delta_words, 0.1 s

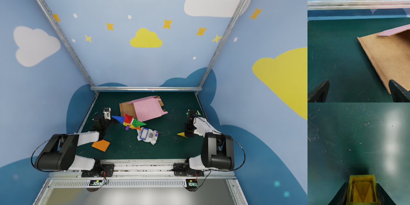R 281 764 291, 3 100 -1, -14 -1 -99, 38. L -347 722 438, 4 44 90, 100 -2 -4, 92. Camera 800, 1 78 63, 100 -2 0

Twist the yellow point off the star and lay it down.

R right 3 down 8 near 3 cw 1 tipright 1 close 6 L right 0
